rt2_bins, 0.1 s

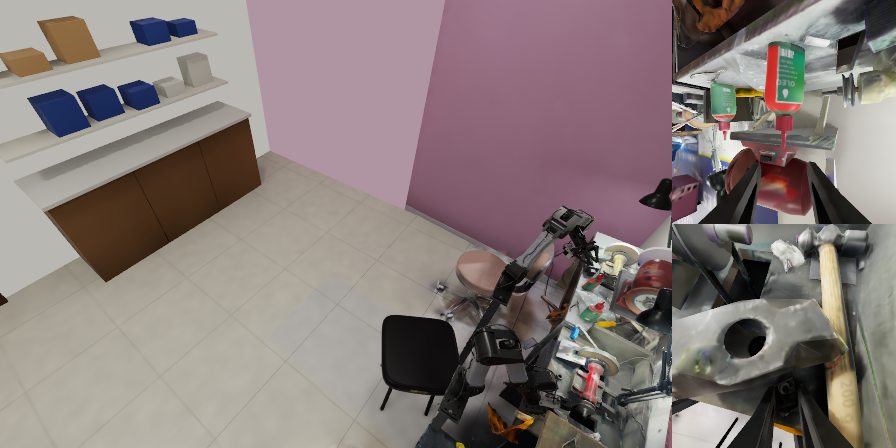R 275 -186 15, 63 10 -77, 18 -98 2, 24. L 284 594 148, 76 -45 -48, 53 84 5, 46. Camera -104 -964 1348, -44 58 -68, 80 60 0

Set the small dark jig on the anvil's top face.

0 127 129 134 128 129 128 220 128 128 128 128 128 128 126
